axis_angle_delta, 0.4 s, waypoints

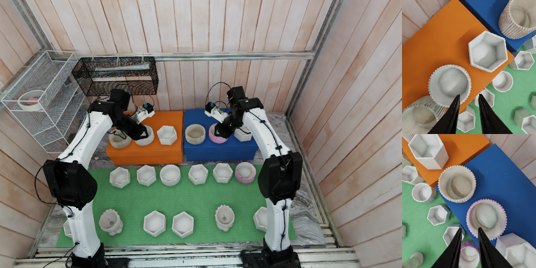R 461 -145 199, 31 42 -85, 79 -61 -1, 30. L 465 175 196, 31 -33 -89, -70 -71 1, 29. Camera -120 -64 885, 64 -1 -77, -3 -100 -1

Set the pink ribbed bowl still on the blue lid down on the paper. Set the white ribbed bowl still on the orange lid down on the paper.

right position: 1.4 2.2 -4.4; rotation: -0.52 -0.85 0.08 0.4; gripper: 3.0
left position: 1.5 -1.2 -4.6; rotation: 0.45 0.89 -0.11 0.2; gripper: 3.0
